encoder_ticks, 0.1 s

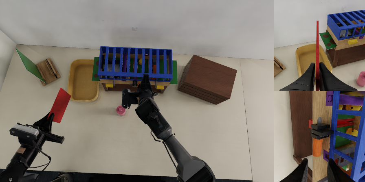R joints 38 110 -104 -23 59 -45, 431 -47 232, 58 3 -82, 82 1 58, 25. L joints 27 47 -45 -53 47 63, 273 290 337, 89 -20 -40, -23 -97 -4, 4. Camera 195 -3 1002, 28 -2 -96, 5 -100 3
2479,3301,867,1786,2717,1535,25,2354,2588,1534,1446,2581,2767,4

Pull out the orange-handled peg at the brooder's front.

2479,3298,870,1786,2711,1535,26,2357,2599,1532,1441,2591,2757,0
